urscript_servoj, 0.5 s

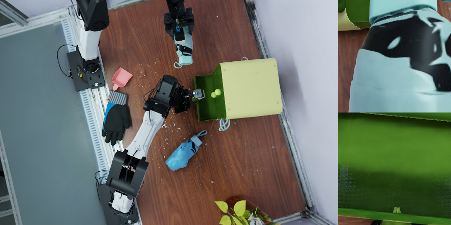R joints 54 127 87 -18 41 45, 390 43 45, 76 -7 -65, -7 -100 3, 23. L joints 9 118 105 -78 34 111, 400 279 148, 9 -56 -82, -97 14 -20, 53. Camera 269 -38 915, 1 6 -100, 97 -25 -1
servoj([0.9429, 2.2183, 1.5222, -0.3161, 0.7080, 0.7816]) # right
rq_move(188) # right
servoj([0.1640, 2.0549, 1.8291, -1.3600, 0.5939, 1.9374]) # left
rq_move(101) # left

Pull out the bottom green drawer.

servoj([1.1135, 2.1029, 1.4618, -0.5992, 0.6624, 1.0528]) # right
rq_move(255) # right
rq_move(216) # left
